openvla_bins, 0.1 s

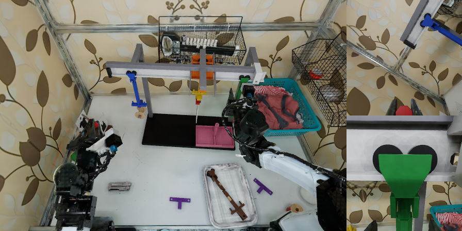R 245 -89 763, 7 -86 51, 100 5 -7, 54. L -243 25 628, 0 -89 45, 51 39 77, 14. Camera 881, -2 -62 -78

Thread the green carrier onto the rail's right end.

128 130 128 128 128 128 148 132 124 126 129 130 131 0
